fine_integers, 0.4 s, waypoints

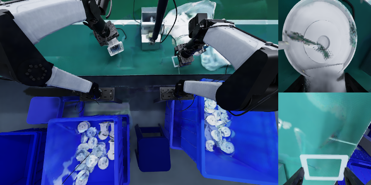R 197 -252 453, 10 3 -99, -97 -23 -10, 69. L 303 148 495, 28 -7 -96, 43 -88 19, 68. Camera -90 -5 961, 17 -1 -98, -1 -100 1
19743,-25188,45261,-24008,18929,-952,6873,30271,14809,49540,29008,6991,3902,6796

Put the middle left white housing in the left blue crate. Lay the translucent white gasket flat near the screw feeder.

18677,-16686,43661,-24801,18625,-303,5748,25595,22615,50121,27952,11620,4623,2660
